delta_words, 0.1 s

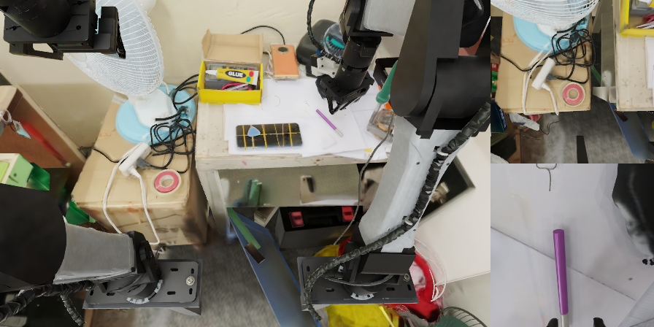R 222 493 470, 1 100 3, 87 -2 49, 23. L -238 257 361, -1 89 45, 100 1 1, 93. Camera 550, 0 85 53, 100 1 0

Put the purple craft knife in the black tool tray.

R left 10 down 13 away 2 tipaway 1 ccw 1 tipleft 1 open 1 L right 0
